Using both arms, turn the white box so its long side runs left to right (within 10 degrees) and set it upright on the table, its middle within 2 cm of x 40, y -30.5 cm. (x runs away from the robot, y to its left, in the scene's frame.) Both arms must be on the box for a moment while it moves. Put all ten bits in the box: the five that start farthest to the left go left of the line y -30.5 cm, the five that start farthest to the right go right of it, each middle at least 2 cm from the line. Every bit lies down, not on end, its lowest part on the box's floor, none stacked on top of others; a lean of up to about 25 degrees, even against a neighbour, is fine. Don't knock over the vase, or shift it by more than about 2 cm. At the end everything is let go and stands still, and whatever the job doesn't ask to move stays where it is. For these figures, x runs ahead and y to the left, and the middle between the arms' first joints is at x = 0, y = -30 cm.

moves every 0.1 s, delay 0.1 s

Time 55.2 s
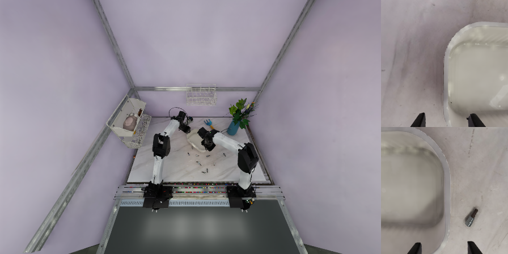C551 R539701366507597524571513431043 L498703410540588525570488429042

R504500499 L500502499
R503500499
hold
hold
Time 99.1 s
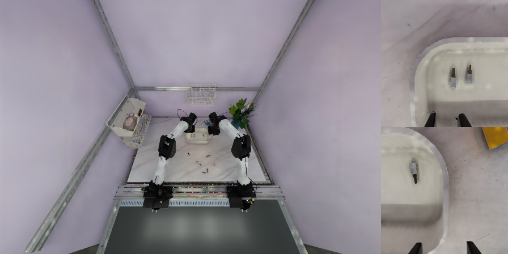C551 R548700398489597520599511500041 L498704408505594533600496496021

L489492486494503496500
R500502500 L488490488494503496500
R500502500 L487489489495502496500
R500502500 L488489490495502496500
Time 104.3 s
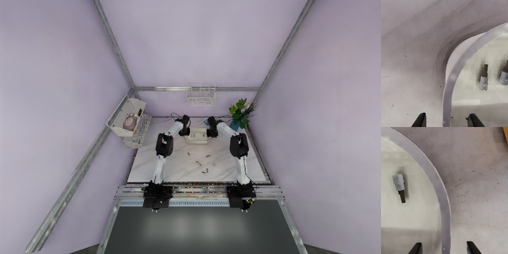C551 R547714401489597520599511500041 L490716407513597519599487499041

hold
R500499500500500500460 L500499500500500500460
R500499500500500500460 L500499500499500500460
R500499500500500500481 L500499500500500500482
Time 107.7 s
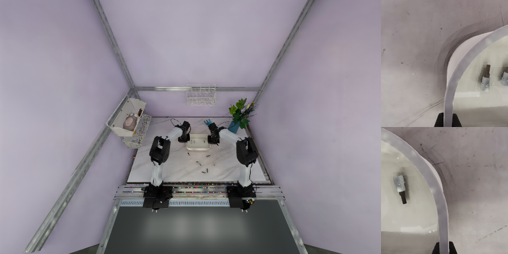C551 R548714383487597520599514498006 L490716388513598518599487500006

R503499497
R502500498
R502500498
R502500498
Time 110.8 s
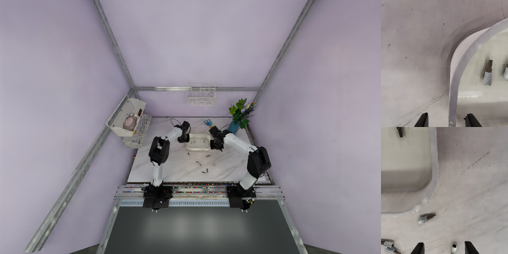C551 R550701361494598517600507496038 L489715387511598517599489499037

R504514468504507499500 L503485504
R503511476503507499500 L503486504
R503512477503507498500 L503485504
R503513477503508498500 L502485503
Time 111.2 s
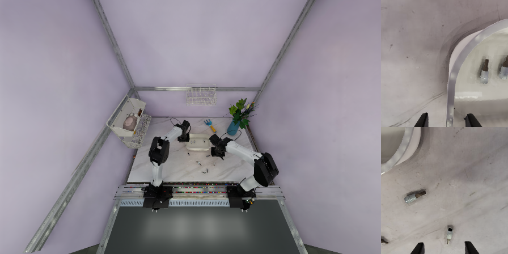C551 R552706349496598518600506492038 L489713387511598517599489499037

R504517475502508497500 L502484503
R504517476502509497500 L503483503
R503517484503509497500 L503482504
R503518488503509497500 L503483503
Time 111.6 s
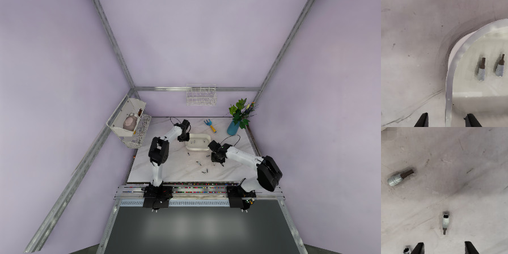C551 R552711340499598518599503488038 L489710387511598517599488499037

R503518495503508497500 L502483503
R502518499503507498500 L502484502
R502519502503505498500 L502483502
R502520503502503498500 L502483502
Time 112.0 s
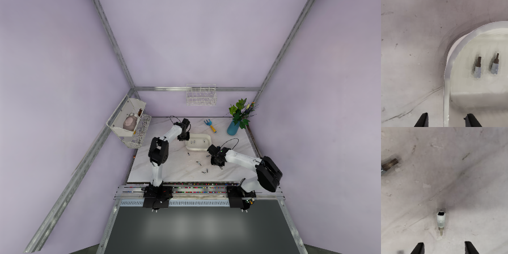C551 R553716337501598519598502482038 L489708388512598517599488499037

R502517502501502498500 L502486502
R501516502501502497500 L502486502
R501515502501502497500 L502487502
R502516502500501497500 L503486503
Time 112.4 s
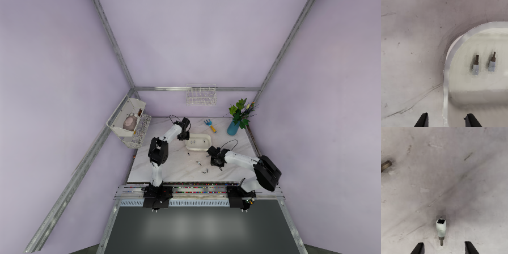C551 R553719337501598521598503481038 L489705388511598517599489499037

R504513501500501497500 L503488503
R504513501500501497500 L503488503
R504513500500501497500 L503488502
R504515500500501497500 L503487502
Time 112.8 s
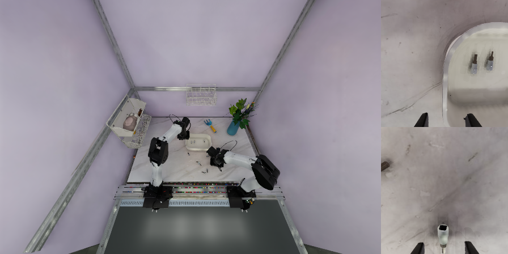C551 R552721337501598521598503480038 L489704388511598517599489499037

R505513500499501497500 L503489503
R504510500500501497500 L503490502
R504508500500501497500 L503491503
R504507500499501496500 L503492503
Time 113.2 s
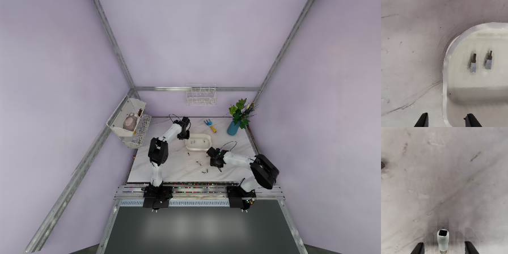C551 R552723337501598521598504480038 L489703388511598517599489499037

R505507499499501496500 L503492503
R505507499499501496500 L503492503
R504505500500501497500 L503493503
R503503500 L502495502
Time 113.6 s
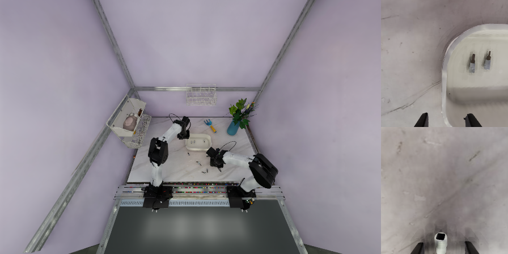C551 R553724337502598521598502480038 L489702388512598518599488499037

R502502500 L501497501
hold
hold
hold
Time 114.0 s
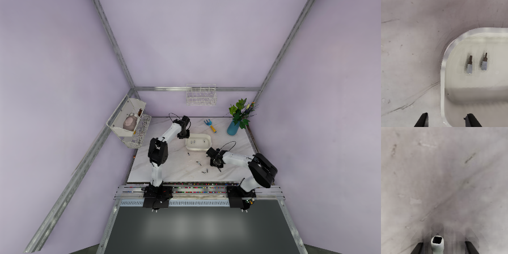C551 R554725337504598521598501479038 L489700388512597519599488499037

hold
R500500499499500500462 L503501493501498501487
R500500499499500500462 L505501486502496501487
R500500499499500500484 L508501477503494502492
R500500499499500500491 L509502473504493503500
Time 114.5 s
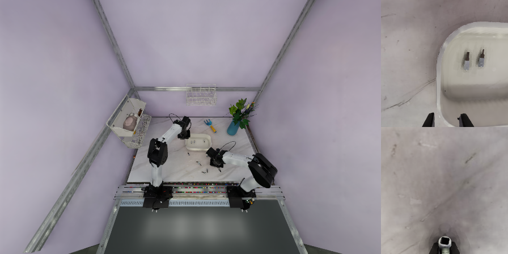C551 R554725337504598521598500479010 L491700385513597519599487500024

R500485500499499500491 L507503477505492504500
R500470500499498500491 L505504481505491504500
R498463502 L501505488504491504500
R495454512502497502491 L500506490504491504500
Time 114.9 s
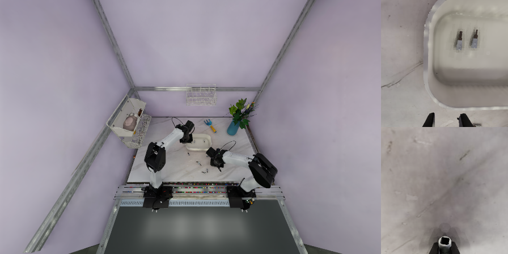C551 R554723337506598519598499479010 L495698376511597523599488504024

R497453519501496502491 L500507489504492504500
R498455521500495501491 L500507487504492504500
R499462529500494501491 L500506487504493504500
R498471532499493500491 L500506489504492504500
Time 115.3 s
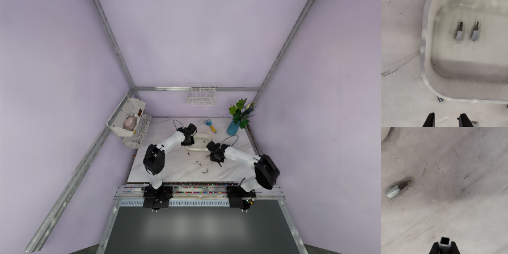C551 R552710343503597522598501481010 L497699371508596526599489510024

R498479535498493500491 L499507489504492504500
R492483537498492500491 L499509489504492505500
R487484538498492501491 L498510489504492505500
R483484539499492502491 L498509491504492505500
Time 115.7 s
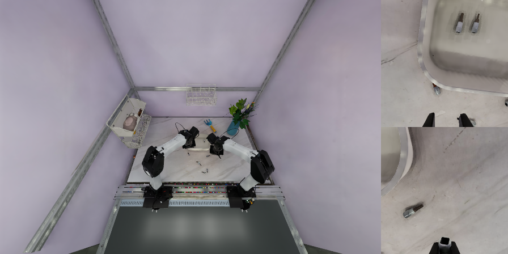C551 R551704355505598521599499484010 L499699366505596528598490515024

R480487538499492502491 L497510492504492505500
R478488537499493502491 L497511493504492505500
R475489536499493502491 L496512492504493505500
R473490535499493502491 L495514493504493505500
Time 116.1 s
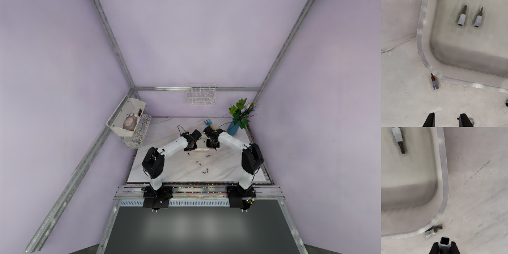C551 R545702368503598521599499489010 L500700362502595530598492520024

R473491534499493502491 L495514494504492505500
R475492530499494502491 L495514496504492505500
R474496529498494502491 L495515498505492505500
R474499529498493502491 L494518498505492506500
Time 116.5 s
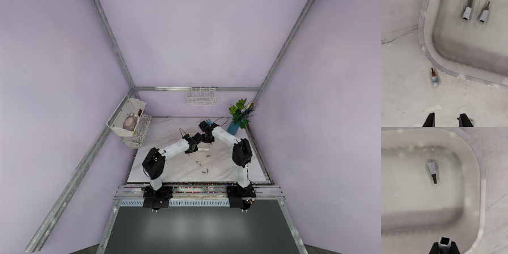C551 R536701380502598522600499494010 L501702360499595532596493525024

R479499522498494502491 L493517499504493506500
R483506518498494501491 L493518500504493506500
R485510516498493501491 L493521501504492507500
R488516515498492502491 L492525500503491508500
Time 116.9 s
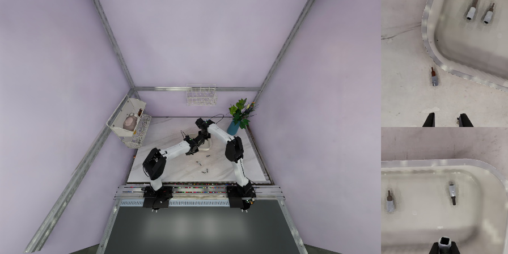C551 R530704389501598521600499498010 L501704359496593536595492531024

R491520512499492502491 L492528500503491509500
R494520508499493502491 L491530501502490510500
R495519509501495503491 L490529501503490510500
R496521509500496503491 L490527501503490510500
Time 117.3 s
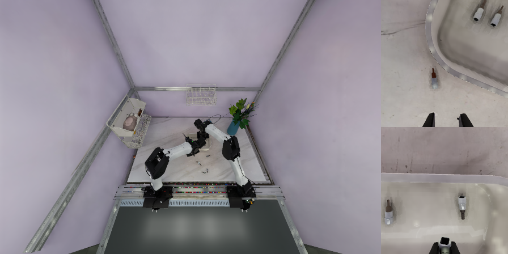C551 R527710391501598520600498503010 L501708358491592537592494538024

R496522509500497503491 L490525501503491509500
R496520510501498503491 L489524501503491510500
R497518509501498503491 L489523501503491510500
R497512508501499503491 L489520500502493509500
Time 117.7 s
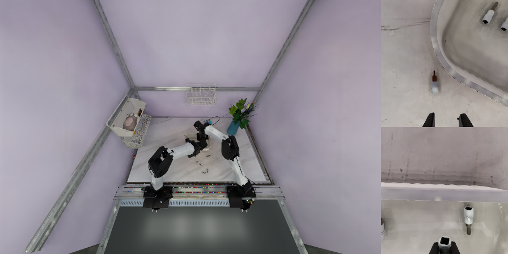C551 R527717392501598519600498505010 L501712358485591539589495545024

R497510509501499503491 L490518500502496508500
R498509508500499503491 L490516501501497507500
R499510507500499503491 L491517501501499507500
R500511507500499503491 L490519500500499507500
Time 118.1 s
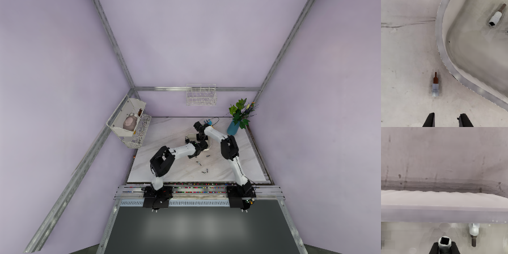C551 R527720393500598520600499505010 L501713358483590540587495549024

R499511506500498503491 L490521499500499508500
R498510506500498503491 L489522498500500508500
R498508505500498503491 L488521498499500508500
R498505505 L488518498499500508500
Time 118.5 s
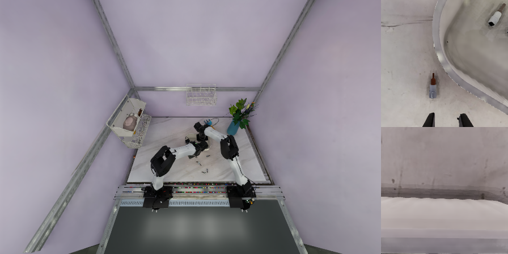C551 R527722393500598520600499505010 L501715359483590540587494550024

R499503504 L489516499499500508500
R499502504 L489516498499500508500
R499502504 L489516498499500508500
R499502503 L490513498499500507500
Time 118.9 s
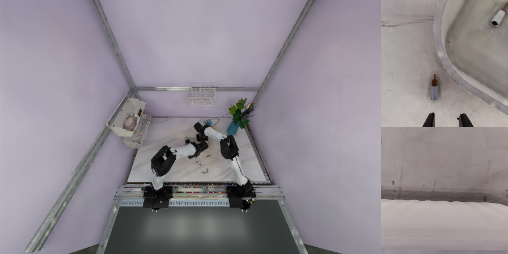C551 R527723394500598521600499505010 L501716359481590540587496550024

R499502503 L493507499500500505500
R499502502 L496502500
L498500500
hold
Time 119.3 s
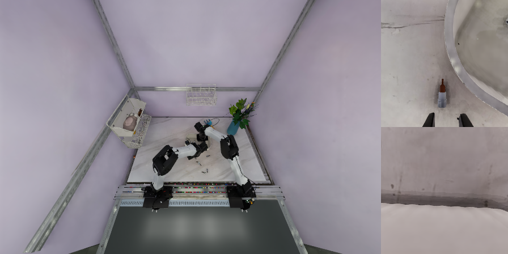C551 R527723394498598520600501506010 L499719359477589540587500550024

hold
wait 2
R500499500500500500514 L497505502499501500500
R500499500500500500509 L494510504499502500500
R500485500500500500506 L493515505
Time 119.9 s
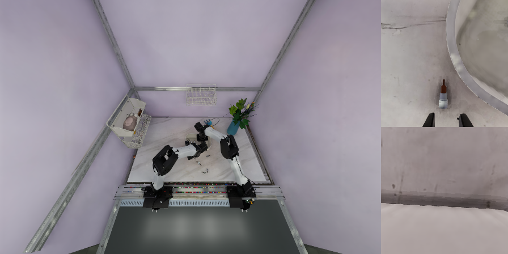C551 R527724394497598520600501506016 L498719358476589540587501549024

R500472500 L495516505500503499500
R500459498 L498515506
R500456496 L501512506
R503460491 L503510506
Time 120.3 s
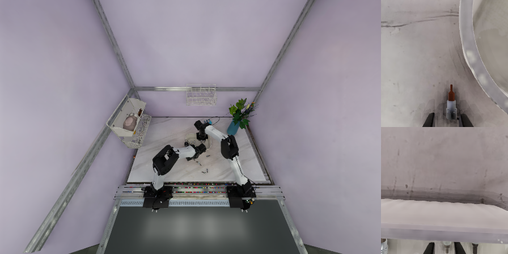C551 R526717396497598521600502506019 L497724358476588540588502547024

R504470490 L502507505
R503471491 L500504504
R502470492 L499502503
R500467495 L499501503
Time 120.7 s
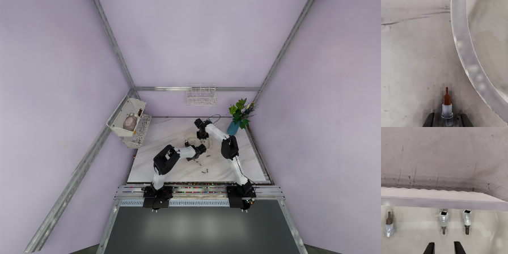C551 R527712394498598519600501506019 L497726359478588541588501547024

R500471495 L499501503
R501474494 L498501503
R501476494 L499501502
R501477494
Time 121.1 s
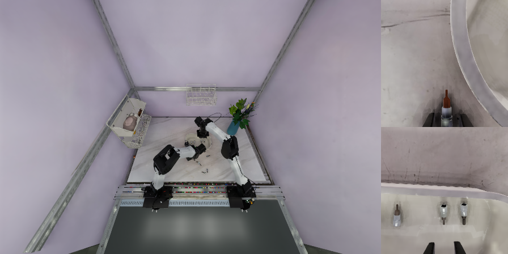C551 R527707394498598519600501506019 L497726359478588541588501547024

R501477495
R500478495
R500480496
R500484497
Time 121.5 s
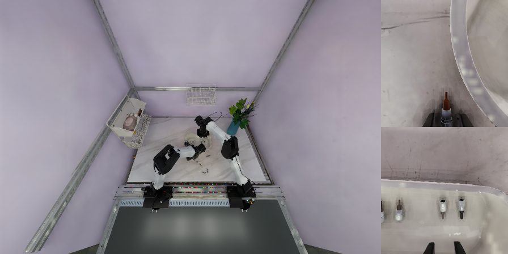C551 R527703394498598519600501506019 L497726360478588541588500547024

R500487496
R499487497
R499487498
R499487498
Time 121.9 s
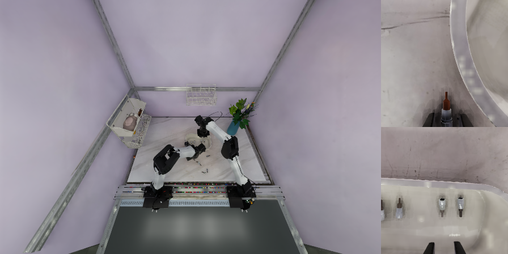C551 R527703393498598518600500506019 L497726360478588541588501547024

R499488498
R499491498
R499492498
R499492499
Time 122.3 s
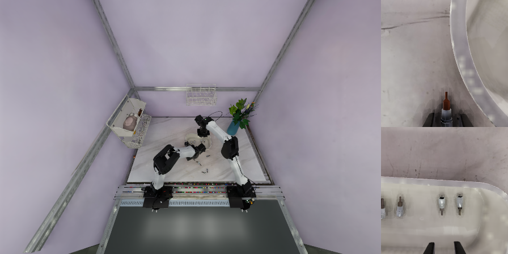C551 R527702393498598518600500506019 L497726360478588541588501547024

R499493500
R499493500
R499495501
hold
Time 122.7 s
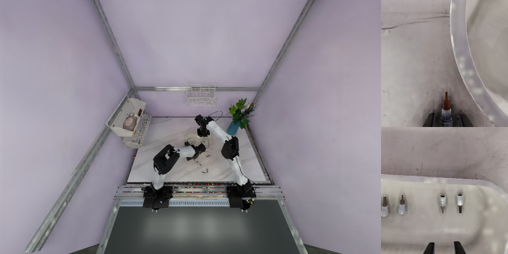C551 R527700393498598519600501506019 L497726360478588541588501547024

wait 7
R500502500
R500502500
R500501500500500499506 L500500500500500500476
R500500500500500499506 L500501500500500500476
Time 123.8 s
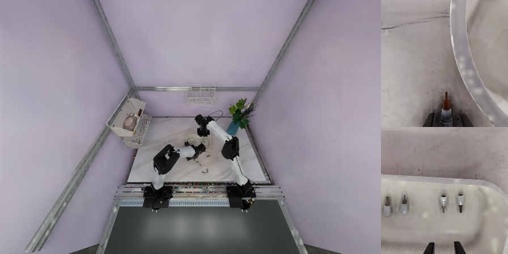C551 R527699393497598520600502506020 L497726360478588541588501547017

R511502489 L500501500500500500490
R523505478499501499500 L500501501500500500490
R529505472 L500500501500500500490
R528496477503501501500 L500488501499502499490
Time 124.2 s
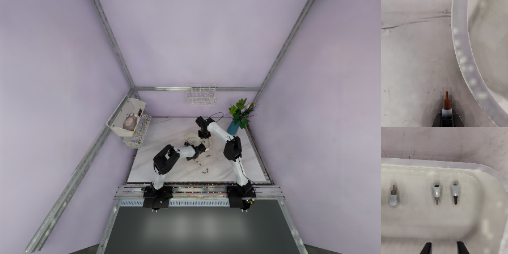C551 R531702387500599516600499506024 L497726360478588541588501547010

R526494481505501503500 L500476500498504499490
R531498478504501502500 L501464500497506498490
R524501486503501501500 L501464500498506498490
R524502485 L501452504500508498490
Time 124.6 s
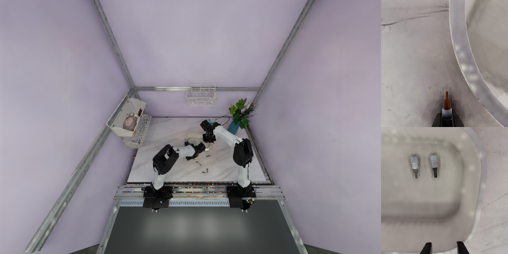C551 R539700377499598518600500505024 L497724358480591536590502544010

R525503483 L500445506500510498490
R533505473 L499439506499511498490
R526501482 L498449505500509498490
R524501482501500501500 L502456510499510499490
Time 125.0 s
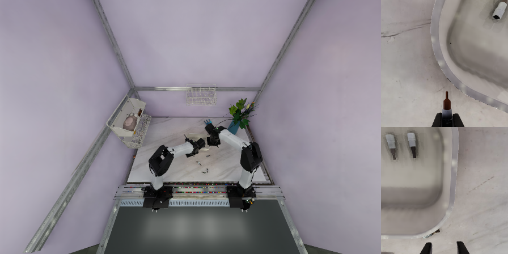C551 R547700369499598519600501504024 L499713360486593534593500537010

R525504479 L505462516497512500490
R533508469 L511461524497513500490
R525505477 L507472519498510501490
R515505474 L507487517496511503490
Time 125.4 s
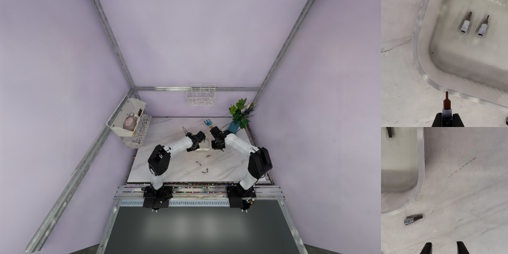C551 R555700362499598520600501502024 L503703366494594533596497528010

R509509468 L507496517494513503490
R511514457 L512497526495514502490
R499514456499500500500 L512500527496515501490
R487514460 L511502523496515501490
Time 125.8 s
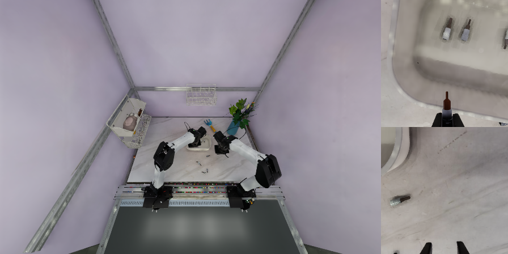C551 R558701351498598520600501504024 L508704373496597526598499518010

R482515466 L509504518496515501490
R480517469499504499500 L505508514495516501490
R480516471500506498500 L502511511494517500490
R485513478500506498500 L500506508496515500490
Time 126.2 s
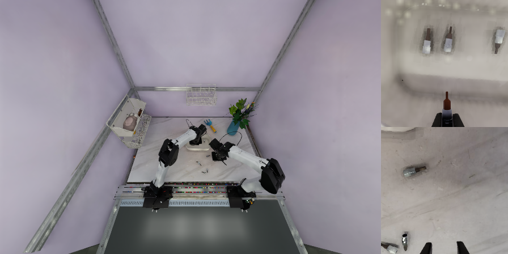C551 R550704340496598520600502507024 L511710378500598518600500504010

R486515479500506498500 L501507508498512500490
R486517478500507497500 L502507508500510500490
R485521476499506496500 L502508509502507500490
R485523476499505496500 L501510511503504500490
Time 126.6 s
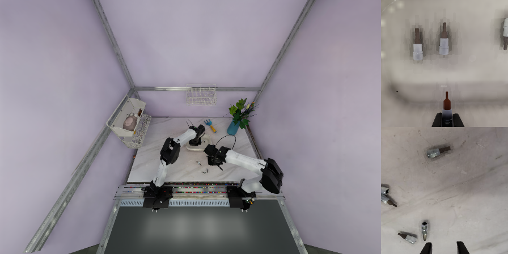C551 R542705332495598521600504505024 L511716378501599511600500493010

R495520486499506496500 L500505510504502500490
R498519489500506496500 L499507509504501501490
R498519490500505495500 L499508508504501501490
R499519490500504495500 L499506508504501501490
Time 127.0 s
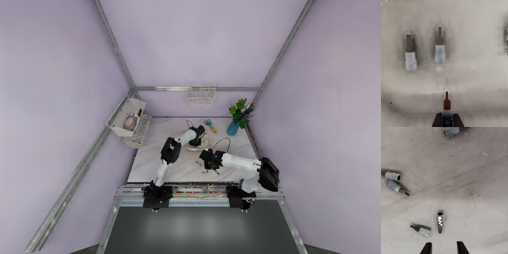C551 R536708327495598521600505503024 L512720379502599511600499492010

R501520492500503495500 L498506508504501501490
R503519495500504495500 L498504508504501501490
R504520495500503495500 L498504508504501501490
R506519495500502495500 L498503508503500501490
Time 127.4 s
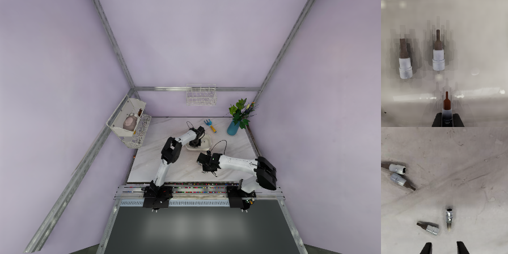C551 R533711324495598521600505501024 L512723379502599511600499491010

R508519497500502495500 L498503507503500502490
R509519499500502495500 L497502507503500502490
R509521499500502494500 L498502507504500501490
R510521499500501494500 L498503508504500501490
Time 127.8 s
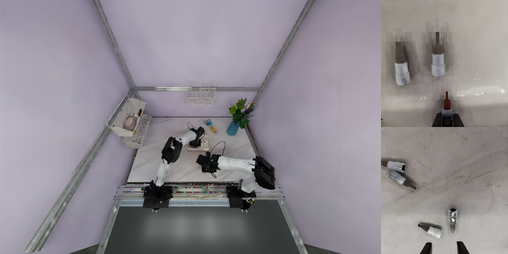C551 R532713323495598521600505500024 L512725380502599511600499491010

R510518499500501494500 L497503507504500501490
R510514499500501495500 L497503507503500502490
R510512500500500495500 L497503506503500502490
R511512499500500494500 L497503506503500502490
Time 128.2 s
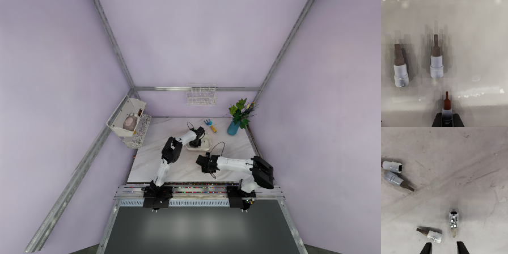C551 R532715323495598521600505499024 L513725380503599511600498491010

R511512499500500494500 L496503506503500502490
R512512499500500494500 L496502506503500502490
R510510499500500495500 L496502505502500502490
R506506499500500497500 L496502504502500502490
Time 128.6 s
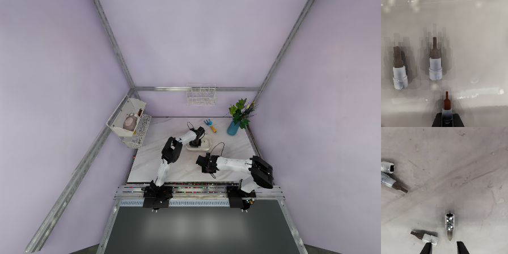C551 R534717323498598521600502499024 L513725380503599512600498491010

R502502500 L495502503
L496502502
L496502501
L496502500
